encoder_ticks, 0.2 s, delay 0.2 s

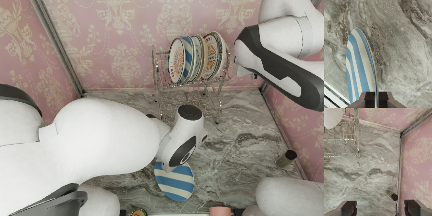R joints -10 -38 18 -138 -5 106 42, 376 -274 455, 11 -26 -96, 13 -95 28, 54. L joints -12 -14 -49 -159 -24 147 -35, 204 -13 170, -3 -1 -100, 65 -76 -1, 4. Camera -122 68 871, 64 0 -77, 0 -100 -1
1931,1620,2250,481,1989,3257,2528,54,1917,1883,1488,243,1780,3715,1646,4

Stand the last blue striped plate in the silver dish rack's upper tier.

1933,1554,2183,360,1986,3327,2469,59,1824,1695,1577,206,1714,3619,1710,0
